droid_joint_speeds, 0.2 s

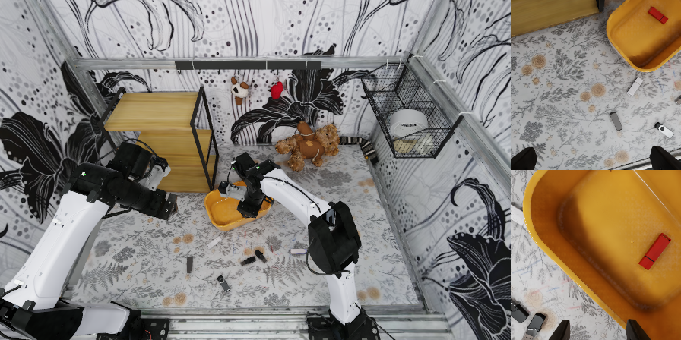R joints 37 116 102 -62 -7 -32, 341 -26 118, 12 25 -96, 94 -35 2, 44. L joints -17 80 95 -84 1 -1, 269 210 269, 35 -11 -93, -30 -95 0, 92. Camera -111 -72 883, 63 2 -78, 0 -100 -3

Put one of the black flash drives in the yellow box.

[0.14, -0.24, -0.33, -0.03, -0.01, -0.32, 0.52, 0.00, 0.00, 0.00, 0.00, 0.00, 0.00, 0.00]
